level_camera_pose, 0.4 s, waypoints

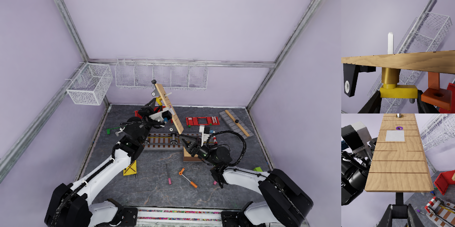R 57 584 345, -84 -25 49, 25 62 74, 20. L -59 483 466, 35 -14 93, 52 85 -7, 45. Camera 859, 1 77 64, 100 -1 0
R514646336416475549525562574020 L485621367535486593552585493045

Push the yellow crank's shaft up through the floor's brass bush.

R513650336414480547525564573000 L486620367536484592552585495000
